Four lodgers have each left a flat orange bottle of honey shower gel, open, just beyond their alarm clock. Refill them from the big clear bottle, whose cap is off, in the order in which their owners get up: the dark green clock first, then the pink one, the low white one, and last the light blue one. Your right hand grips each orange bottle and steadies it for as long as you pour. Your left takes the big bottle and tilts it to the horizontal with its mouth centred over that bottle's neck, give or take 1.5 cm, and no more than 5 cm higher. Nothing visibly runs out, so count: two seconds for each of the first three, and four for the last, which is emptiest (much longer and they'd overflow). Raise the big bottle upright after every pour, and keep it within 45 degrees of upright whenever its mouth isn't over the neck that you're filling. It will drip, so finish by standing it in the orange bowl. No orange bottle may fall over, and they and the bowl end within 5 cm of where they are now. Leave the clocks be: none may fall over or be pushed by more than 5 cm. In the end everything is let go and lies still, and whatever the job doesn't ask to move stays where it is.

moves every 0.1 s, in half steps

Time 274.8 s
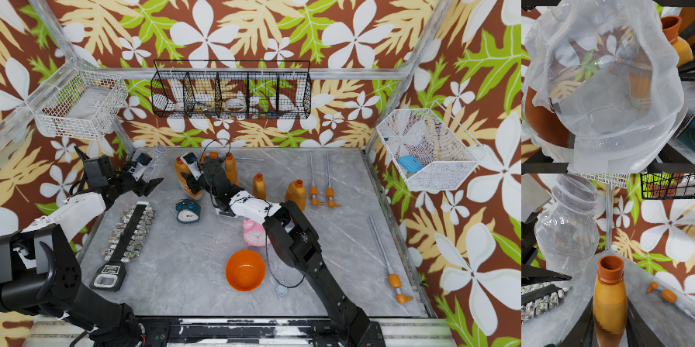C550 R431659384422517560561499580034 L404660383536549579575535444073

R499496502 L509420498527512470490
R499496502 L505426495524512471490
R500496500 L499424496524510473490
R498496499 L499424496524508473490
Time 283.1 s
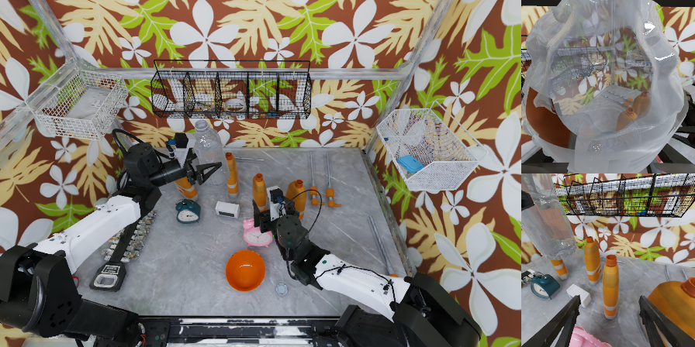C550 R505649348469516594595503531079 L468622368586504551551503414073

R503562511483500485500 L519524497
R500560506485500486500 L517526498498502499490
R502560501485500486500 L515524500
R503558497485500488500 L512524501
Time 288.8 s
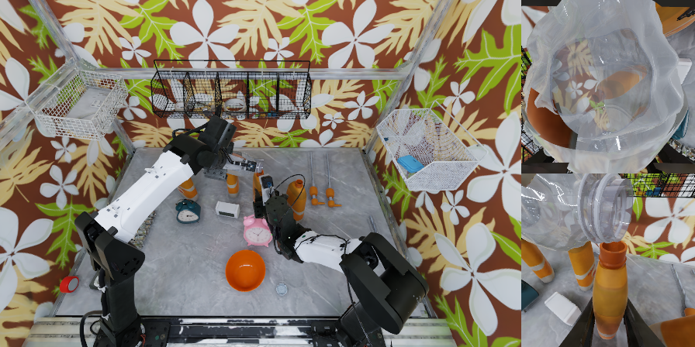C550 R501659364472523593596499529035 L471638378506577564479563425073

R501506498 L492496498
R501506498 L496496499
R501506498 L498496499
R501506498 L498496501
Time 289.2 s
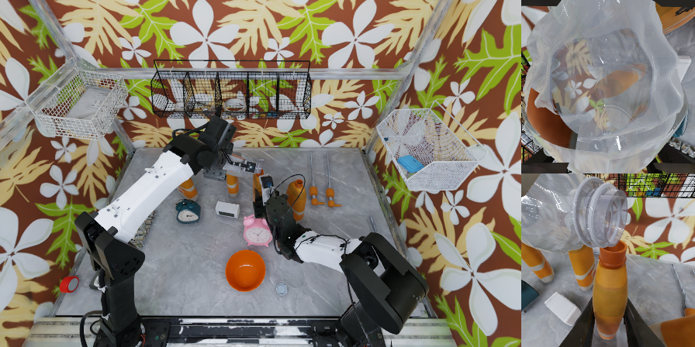C550 R501659364472523593596499529035 L470638377505577563478563425073

R502506499 L499494502
R501506498 L499494502
R501506498 L499494502
L499496502
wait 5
L499506496495494486490
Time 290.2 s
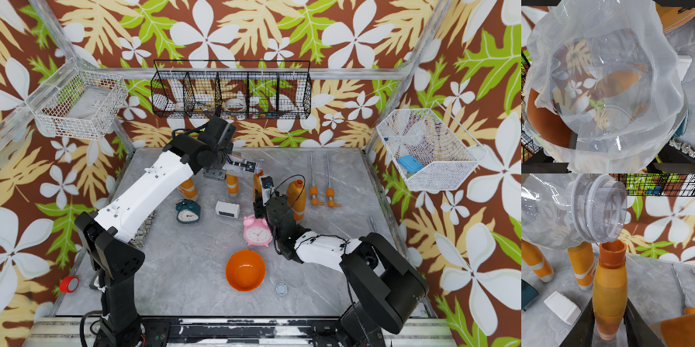C550 R501659364472523593596499529035 L470638377505577563478563425073

L500514492490490475490
L506526485484486460490
L512536478480486453490
L523534475479486447490
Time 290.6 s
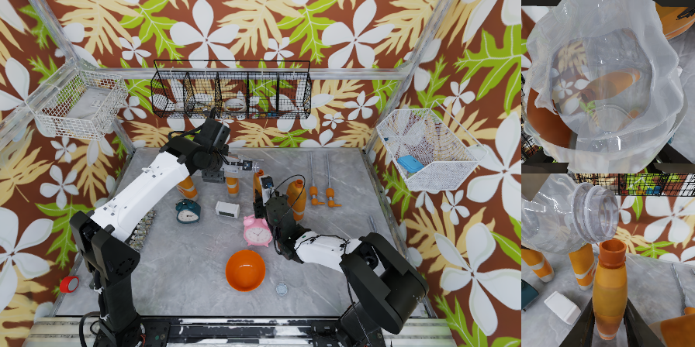C550 R501659364472523593596499529035 L468642377509580559490560420073

L534528476483488441490
L539524478483490439490
L541520478483490439490
L543516479486490438490
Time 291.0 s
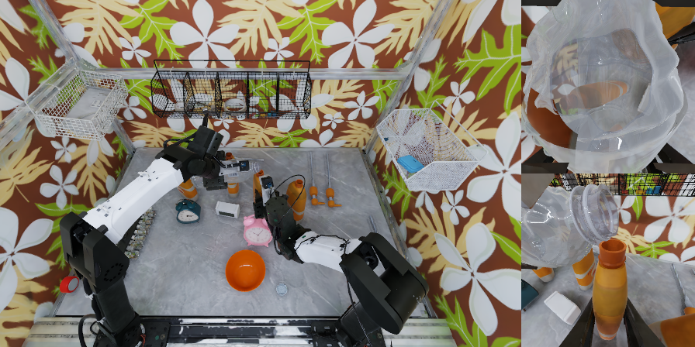C550 R501659364472523593596499529035 L470650373526582552512550414073

L545514479488492439490
L548510478488494437490
L551502481490494437490
L547494480492496440490
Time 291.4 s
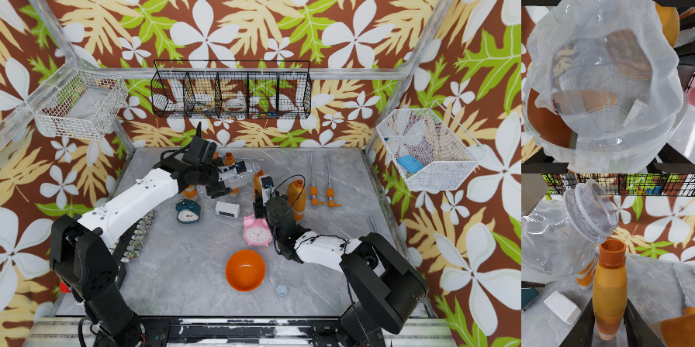C550 R501659364472523593596499529035 L474656370542577548528539412073

L543490479492498446490
L539486479492500454490
L531482486495502465490
L525476486496504468490
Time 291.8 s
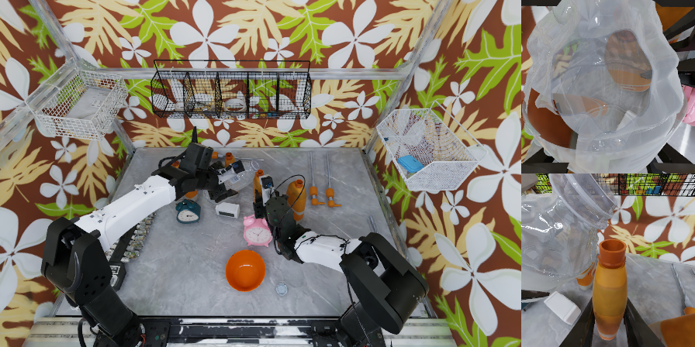C550 R501659364472523593596499529035 L477657368553571547536531412073

L519472484494504467490
L512472485496506470490
L509470488497508472490
L511476489498508479490
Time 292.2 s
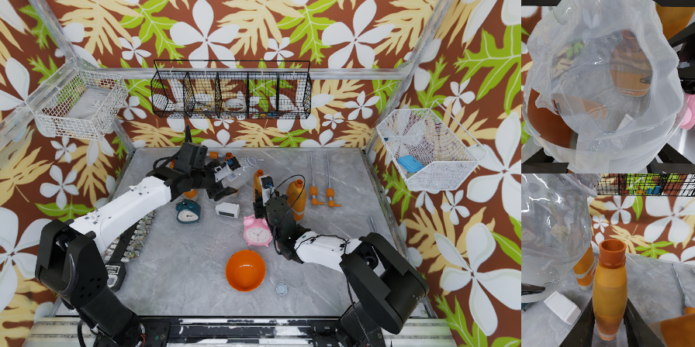C550 R501659364472523593596499529035 L476654369559567546540526412073

L514482487498508483490
L517488484497508487490
L517488484497508487490
L515490483499508489490
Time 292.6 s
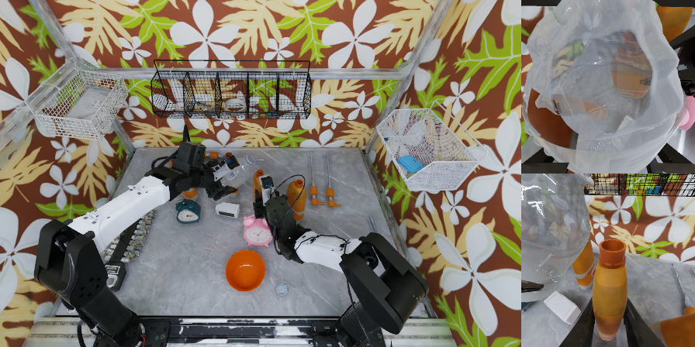C550 R501659364472523593596499529035 L476654369560565546540525412073

L514490485499508489490
L512490487498506491490
L509492490500504494490
L505496495
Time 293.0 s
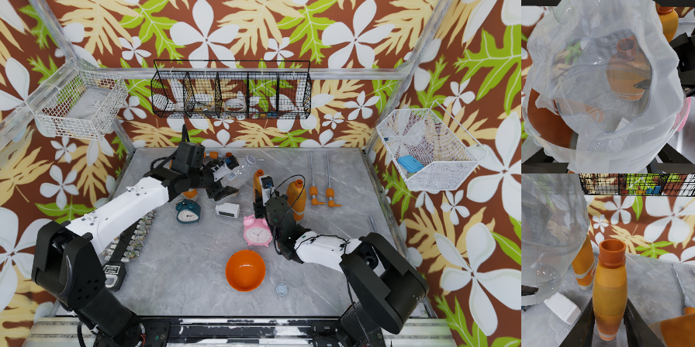C550 R501659364472523593596499529035 L478652367564563544538523411073

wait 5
L500504500
hold
hold
L498504501
L498504501
hold
hold
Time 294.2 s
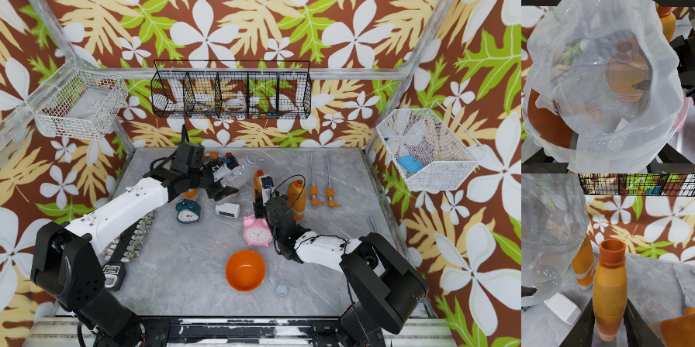C550 R501659364472523593596499529035 L478652367565563544538523411073

R500500500498500499540 L489484503501502496490
R500500500498500499540 L479464507502504492490
R504502493497500497534 L473448509500506485490
R506506485495500496507 L470434511499506481490
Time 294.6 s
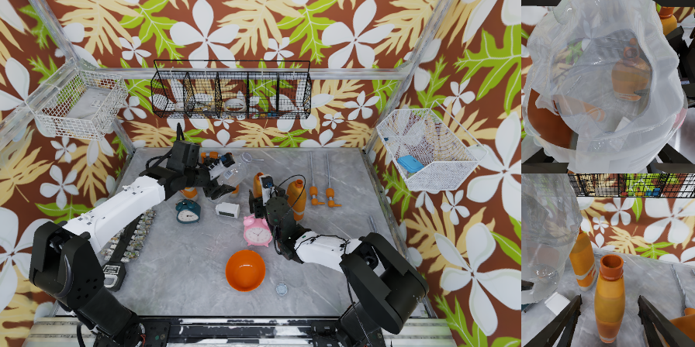C550 R501659364472522593596500529076 L475652368566562543539521410073

R516502471495502496500 L474418512500508477490
R524504459493504494500 L479414509499512473490
R512496449491508494500 L480408513500512469490
R494486446493512496500 L479410517498512468490
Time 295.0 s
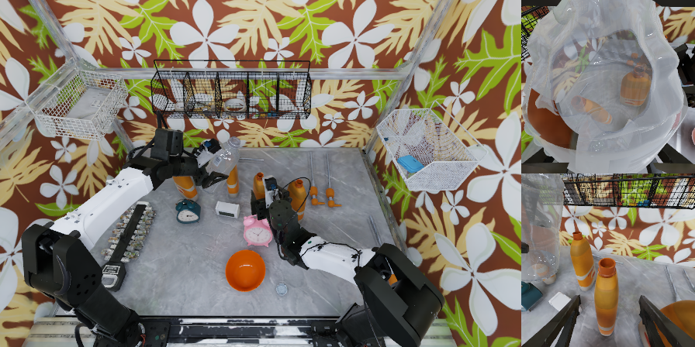C550 R503653359474519595596500527079 L469639373574552544541517410073

R473496447489516493500 L480410521499512466490
R466510451488520491500 L481416526499514466490
R479516469488518491500 L491452518494512476490
R476516481489520493500 L492464523492512477490
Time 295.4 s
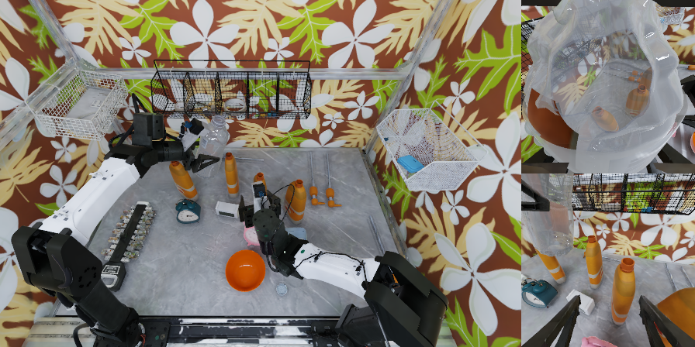C550 R496650352477520595597500523079 L465625377581540544541516410073

R464518486490522491500 L490460528492514475490
R439522494491522494500 L483448539495514472490
R431528502491522494500 L475442545498514470490
R443542528491526494500 L478450542497514472490
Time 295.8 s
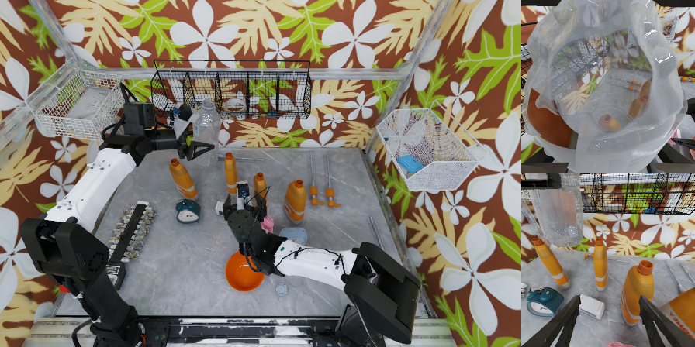C550 R485649352486520597599501514079 L461617384587529541539511409073

R449550542491526494500 L486454542497516472490
R473546532493520494500 L495472526498514479490
R474548536493516494500 L495480526497514481490
R472548542495514496500 L495482528496514482490
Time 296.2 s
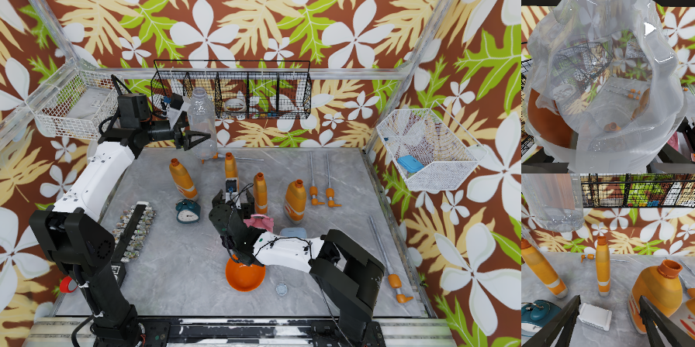C550 R478653359495520598600502505079 L460611389591520537536507407073

R470542542497512497500 L492484529498512485490
R477552537493508494500 L490490528497510487490
R490550537493508494500 L492496523497510489490
R489546539495506495500 L494496523496510491490
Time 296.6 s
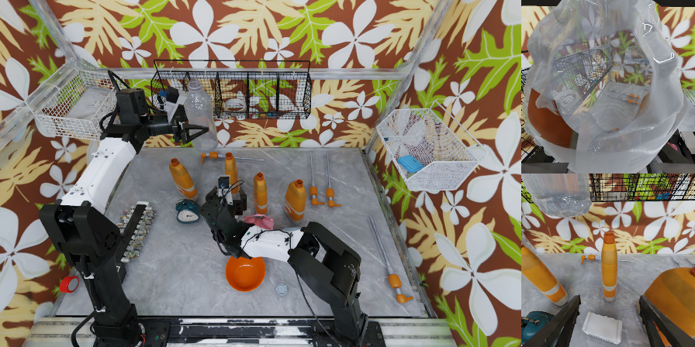C550 R473657364498521598600503502079 L459609392593514534533506406073

R491546533495504495500 L494498521498508491490
R492542523494502492500 L493502517496506493490
R497534520494502492500 L494506515495506495490
R499528520493502494500 L495508517495504495490
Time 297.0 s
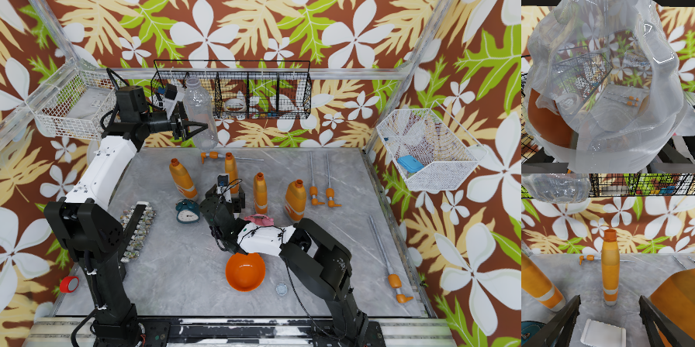C550 R472660368499521598600503500079 L459608394594511532532505405073

R502530523494502492500 L495510517497504497490
R502536523492500492500 L493512517495504496490
R502538521492500490500 L493512519495504496490
R501538519492498490500 L493512519495504496490
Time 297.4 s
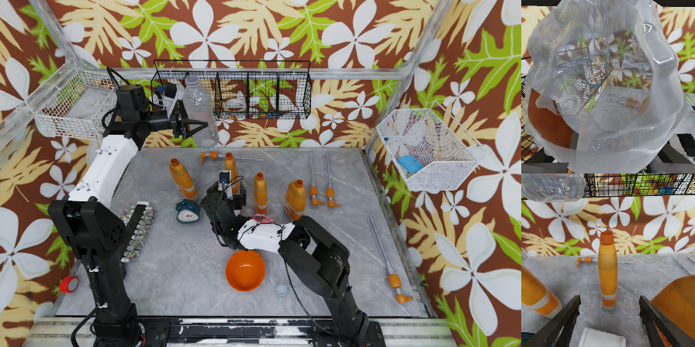C550 R473660371501520598600503498079 L459607395595510531530505405073

R498534514492498492500 L494514515495502496490
R495532509492498492500 L494514513
R494530507492498492500 L495514511
R495532505492498490500 L495516509
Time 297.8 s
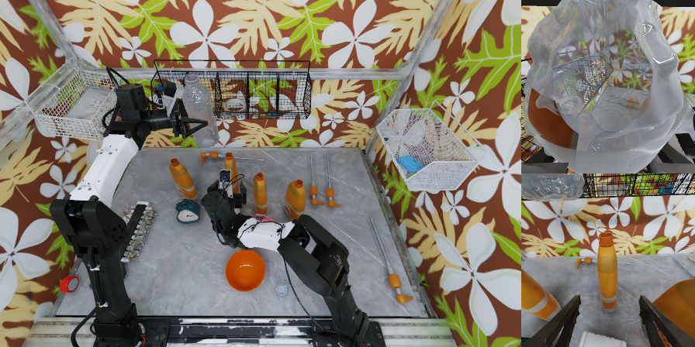C550 R473660372501520598600504498079 L459606396595509531530505405073

R497534503492498490500 L494518509494502500490
R497536503492498490500 L495518509
R499532502492498490500 L496514507
R499520502494498492500 L498508501
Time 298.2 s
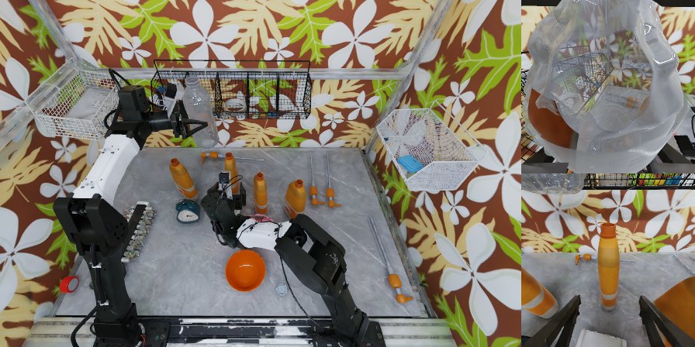C550 R472664372501523597600501499079 L458609398595510530530502405073

R500508500
L501492496
L501494496
hold
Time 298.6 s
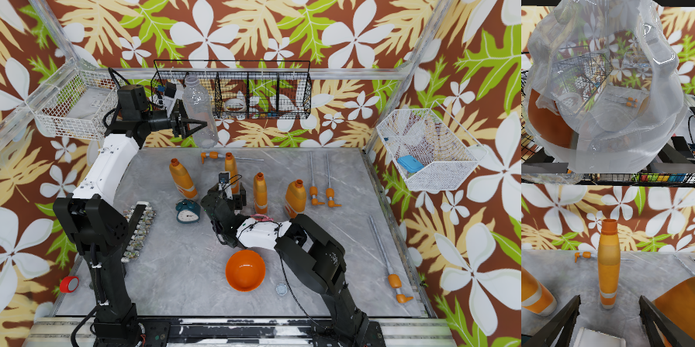C550 R472664373501524597600499499079 L458609397595510530530502404073

hold
hold
R500504516 L503526505501498504490
R498510531498498499500 L505552512502498509490
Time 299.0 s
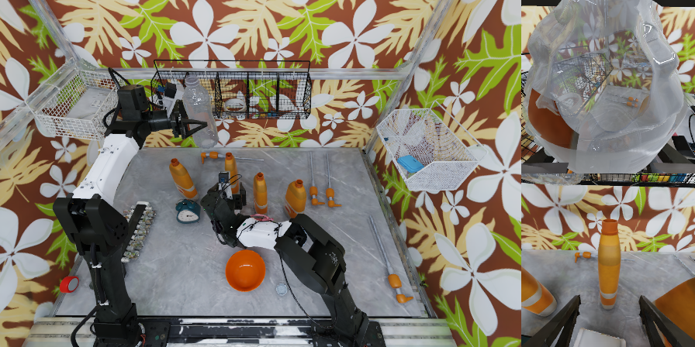C550 R472664373501524597600499499079 L458609397595510529529503404073

R498516551 L506576516504498516490
R500522560 L509588521505496520490
R498522560 L508602525510494525490
R497522557 L506610524511494528490
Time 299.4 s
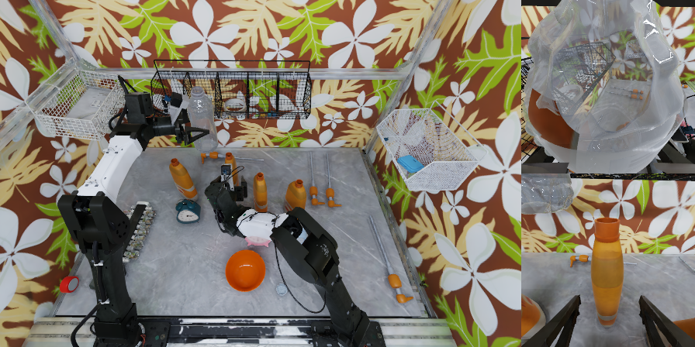C550 R473667384502524597600499498079 L457619400594517531530511405073

R494516544 L506612522514496531490
R495512532 L509612521516498533490
R494504513 L511612522519498536490
R496500501500498500500 L509612519519498536490
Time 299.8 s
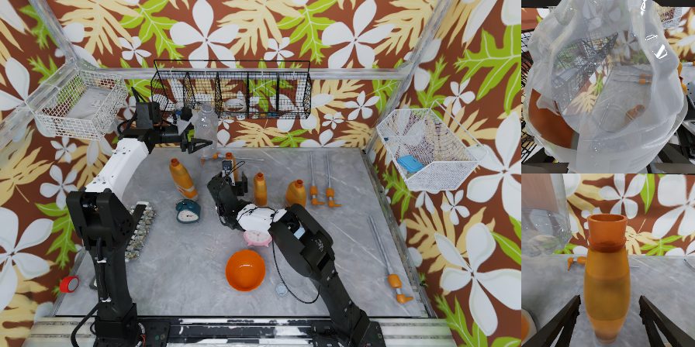C550 R473668389501524597600499499079 L457631403590526534529522407073

R497500497500500500491 L505602518521498537490
R497500495500500500491 L502594517521500537490
R497500497500500500490 L500574516525500536490
R499500498500500500495 L499560512527498536490
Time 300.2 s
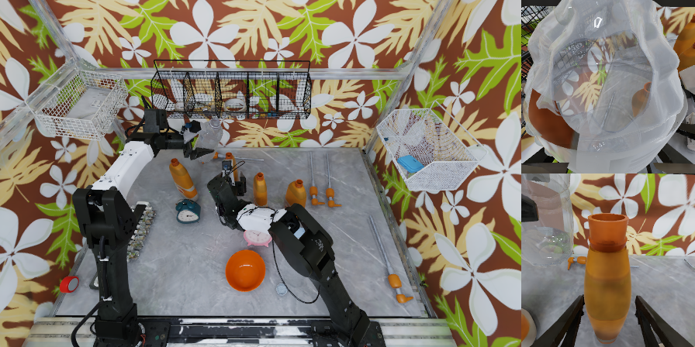C550 R473668389501525597600499499067 L456644406584537539524540411073

R499498498501500502491 L500556508524498535490
R499498498501500502494 L501548504522498533490
R499498498501500502460 L496538499520496534490
R501498498501500502460 L492540492515494535490
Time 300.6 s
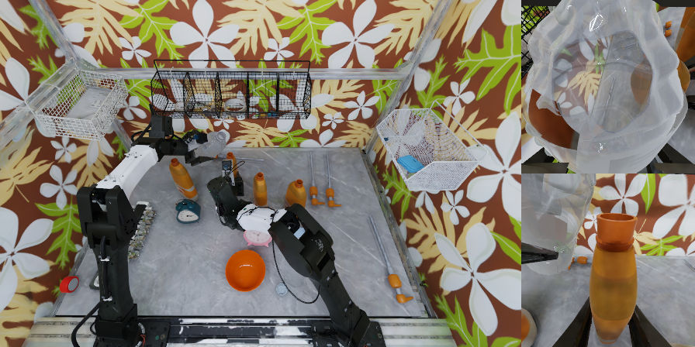C550 R473668389501525597600499500039 L454655406577548542517548414073

R502500501500500500473 L483508495522492541490
R502500499500500500479 L477468502531492546490
R501500498500500500479 L472436503536490551490
R501500498502500501479 L469424500535490553490
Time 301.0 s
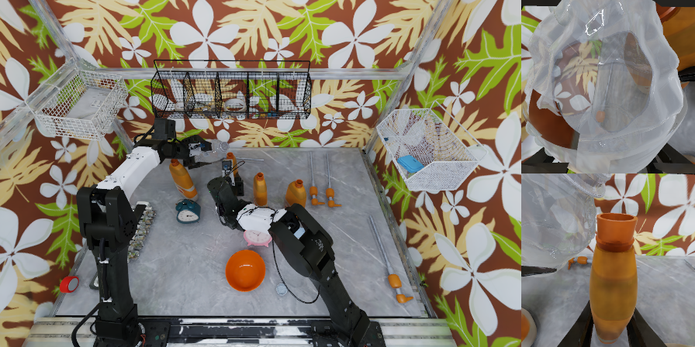C550 R473668389501525597600499500037 L450659407563560549508558419073

R502494499 L468418495532488556490
R502488499 L468418495530486556490
R500486500 L465422491526484557490
R500482500 L464422488524484558490
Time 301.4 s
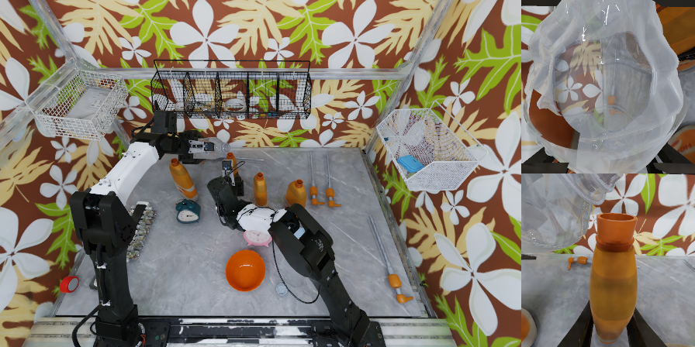C550 R473668389501524597600499500037 L446652406544568558495567426073

R502486501 L466422487521484560490
R502488499 L469422485521482560490
R501488498 L479420486521484553490
R501488498 L487416486522486548490
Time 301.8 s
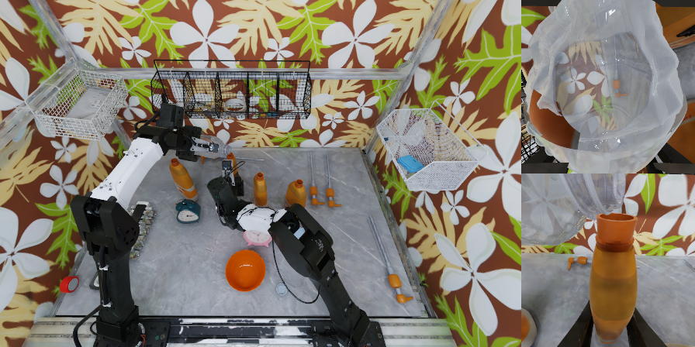C550 R473668389501524597600499500037 L445646406522573564480568430073

R502488501 L486426490518488532490
R502488499 L481444493514488516490
R501488498 L479458494510488509490
R502488499 L483462493509490505490
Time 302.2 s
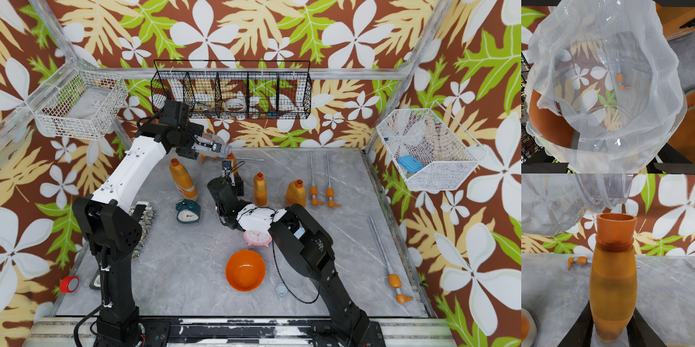C550 R473668389501524597600499500037 L445643405515573567475568431073

R502490501 L489462495509492505490
R502490501 L489460495512494503490
R501490498 L491460495512494503490
R500490500 L491460495510494501490
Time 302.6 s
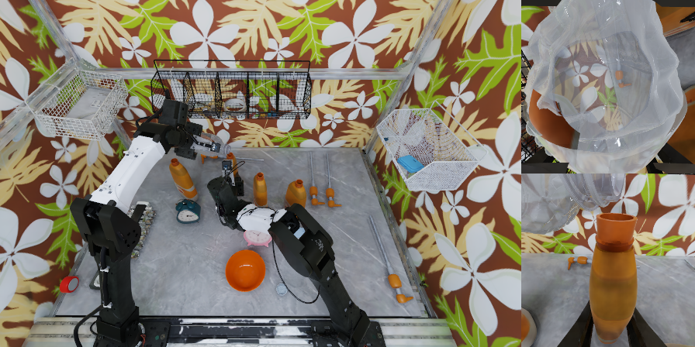C550 R473668389501524597600499500037 L443642405513573567475568431073

R502490501 L494468498508496500490
R500490500 L499484502
R502490501 L503500505
R500490500 L503504505
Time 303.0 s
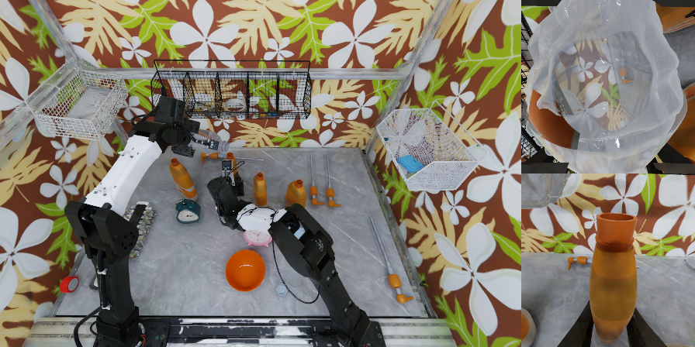C550 R473668389501525597600498500037 L442637404511570570475570433073

R500490500 L505504505
R500490500 L505504505
R500492500 L505504504
R500492500 L503504503
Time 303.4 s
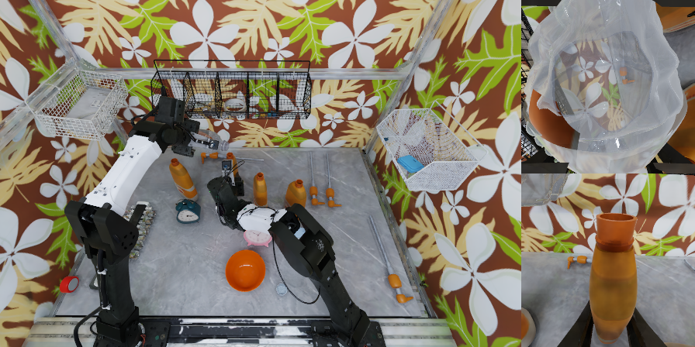C550 R473668388501525597600498500037 L442637404511570570476571434073

R500492500 L503504503
R500492500 L503504503
R500492500 L503504503
R500492500 L503504503
R499492502 L503508503
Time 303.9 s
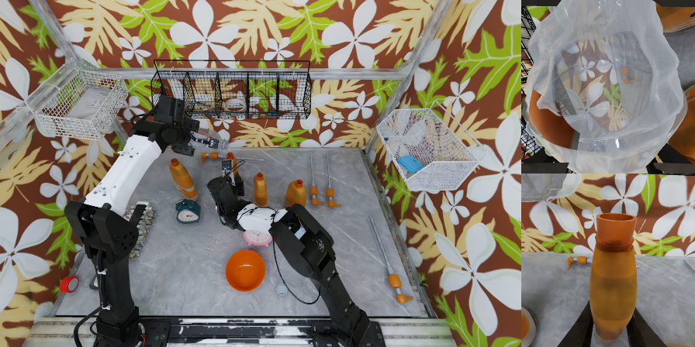C550 R473668388501525597600498500037 L442636404511569571476571434073

R499494502 L504510501
R499496502 L507528506496506484490
R499496502 L511542511492510469490
L517560513487514455490
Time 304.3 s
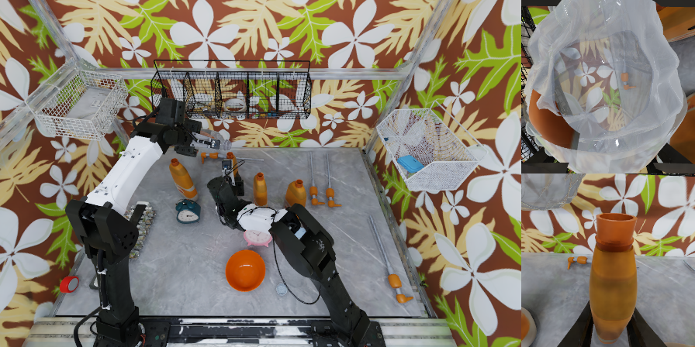C550 R473668388501525597600498500037 L445639405519569570479572434073

L517564513485516448490
L519560514486516444490
L528556510484518444490
L536550504483518441490
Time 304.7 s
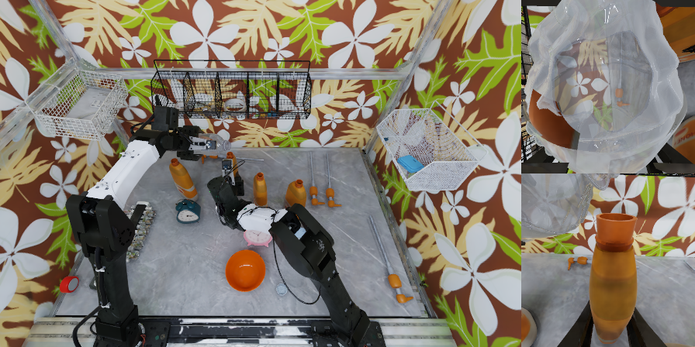C550 R473667388501524597600499500037 L447647407540567563493571430073

L540542498481520441490
L538536492479518440490
L536530491477518440490
L535520485473518441490
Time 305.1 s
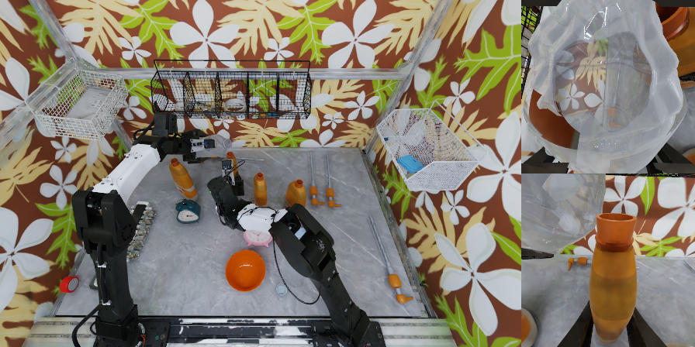C550 R473667388501524597600499500037 L452652408560558555507565424073

L536510483471518440490
L529498479469516448490
L523484477469514452490
L516464479470512457490
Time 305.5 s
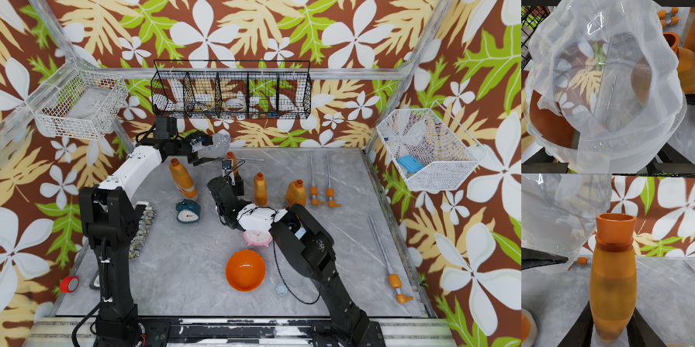C550 R473667388501524597600499500037 L457653407575549545516552416073

L512450480472512457490
L508448479473512462490
L504460476474510466490
L501474475472510472490
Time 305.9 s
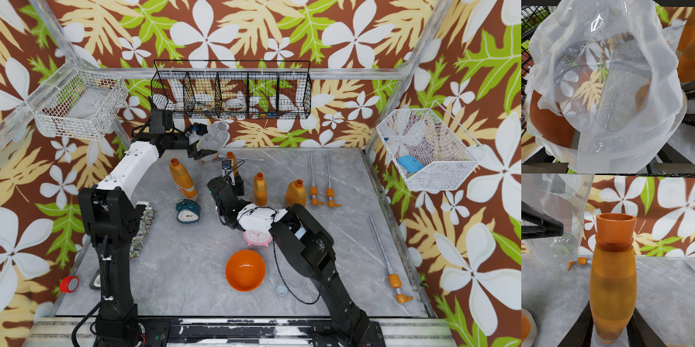C550 R473667388501524597600499500037 L459644407583539540522544413073

L500488477475508477490
L497488481479508480490
L495490480482506483490
L495486482484506483490
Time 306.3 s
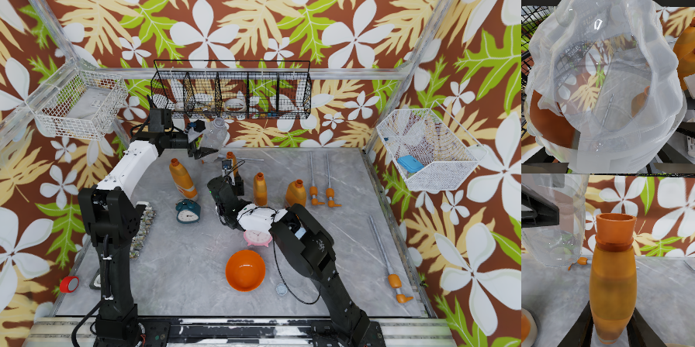C550 R473667388501524597600499500037 L460642406586536537524537410073

L492482483485506486490
L492480483487506486490
L492484485491506487490
L492496485491506489490
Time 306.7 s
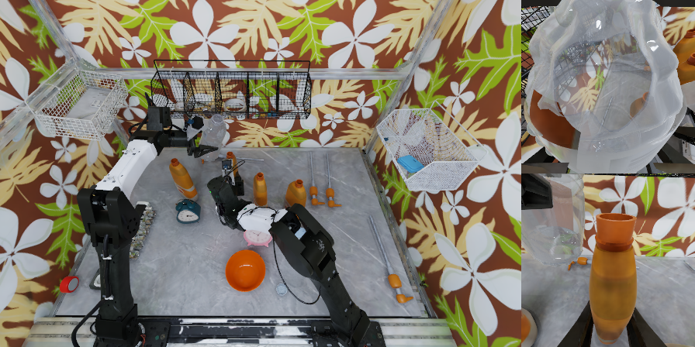C550 R473667388501524597600499500037 L460640405587534536525533409073

L491500487492506492490
L491502487491506494490
L491502487493506494490
L491504489493504496490
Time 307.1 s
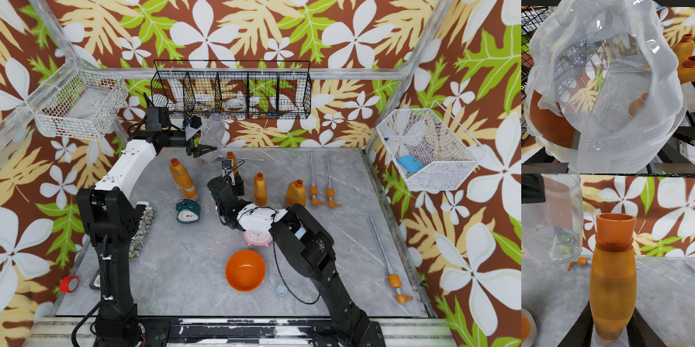C550 R473667388501524597600499500037 L459639405588532534525531408073

L494504490495504496490
L500506492
L504506495
L503506497
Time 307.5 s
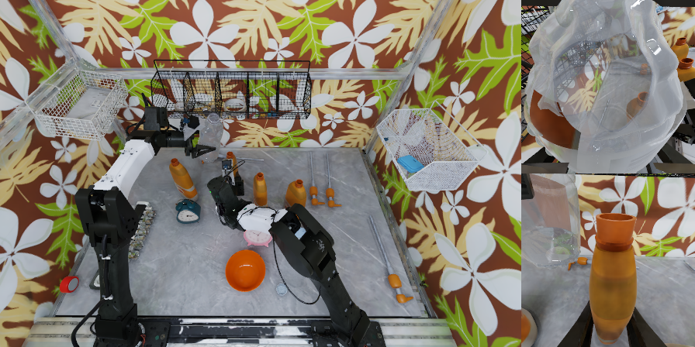C550 R473667388501524597600499500037 L459639404589531532524529407073

L502506499
L502506501
L502506501
L502504501
L502504501
L502504501
L500504500
L500506500
hold
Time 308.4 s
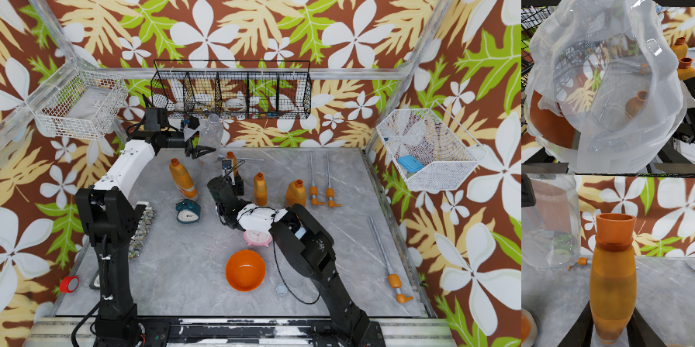C550 R473667389501524597600499500037 L459640403589531532524528407073

hold
L499496502
L499496502
L499496502
L499496502
L499496502
R500500500498500499540 L501468498504496499490
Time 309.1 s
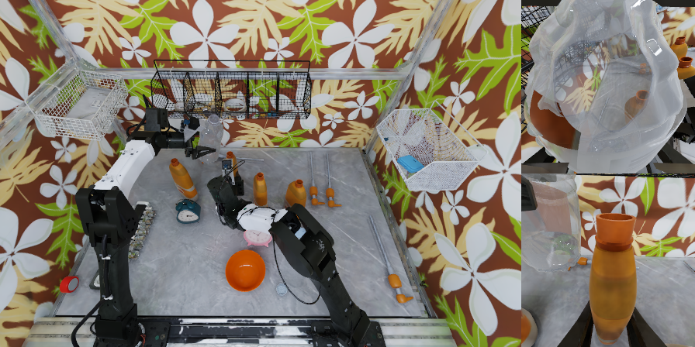C550 R473667389501524597600499500042 L459640403589531532524528407073

R500500500498500499540 L502440492507494498490
R500500492498502499532 L506412487507492496490
R505510481495500496505 L505386483510490494490
R499508465494498498500 L511360476513488491490
